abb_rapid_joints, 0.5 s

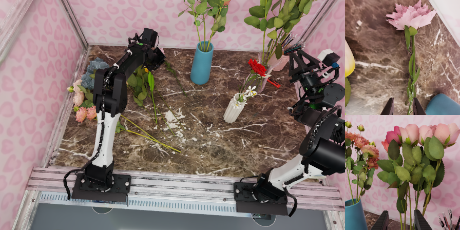R joints -27 97 47 76 -50 23, 430 -378 313, 86 41 29, 45 -89 -5, 32. L joints -14 139 120 -39 9 -54, 570 133 72, 47 -28 -84, 47 -72 51, 24. Camera -122 28 871, 46 3 -89, 6 -100 0
T_ROB_R: MoveAbsJ [-26.6,97.4,47.3,75.8,-49.7,22.6], vmax, fine, tool0;
T_ROB_R: g_MoveTo 32.0;
T_ROB_L: MoveAbsJ [-14.0,138.6,119.7,-38.8,9.3,-53.6], vmax, fine, tool0;
T_ROB_L: g_MoveTo 23.7;

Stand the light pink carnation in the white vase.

T_ROB_L: MoveAbsJ [-14.8,139.7,120.8,-37.8,8.1,-54.2], vmax, fine, tool0;
T_ROB_L: g_MoveTo 23.1;
